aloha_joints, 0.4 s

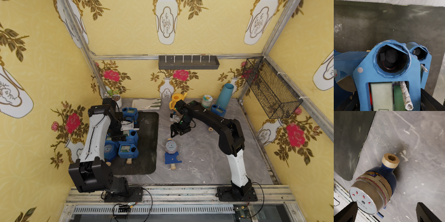R joints 36 124 110 -72 -25 7, 313 8 115, -20 38 -90, 45 -78 -43, 70. L joints 7 82 83 -83 11 90, 263 305 219, 16 -17 -97, -98 -12 -15, 68. Camera -138 65 883, 65 1 -76, 0 -100 -1
[0.117, 1.423, 1.449, -1.448, 0.194, 1.575, 0.77, 0.626, 2.169, 1.919, -1.248, -0.440, 0.124, 0.79]

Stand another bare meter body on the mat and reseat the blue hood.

[0.310, 1.600, 1.602, -1.539, 0.282, 1.863, 0.56, 0.627, 1.842, 1.399, -0.732, -0.526, -0.366, 0.99]
